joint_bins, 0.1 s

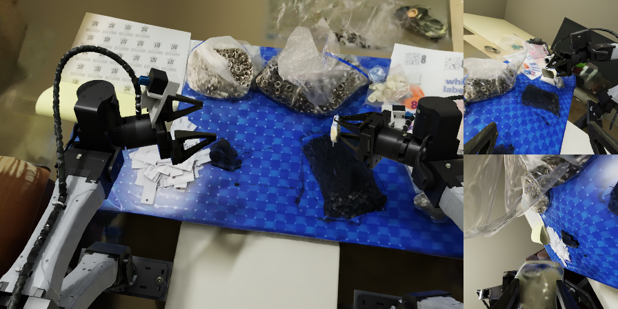R joints 14 80 51 -9 -41 81, 339 -113 196, 42 78 -47, -49 -24 -84, 36. L joints 0 61 41 -1 65 -3, 277 156 276, 38 -91 -16, -82 -41 39, 93. Camera -15 56 900, 35 6 -93, 14 -99 -1

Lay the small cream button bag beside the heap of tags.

138 135 127 154 123 147 0 119 136 127 140 121 121 238
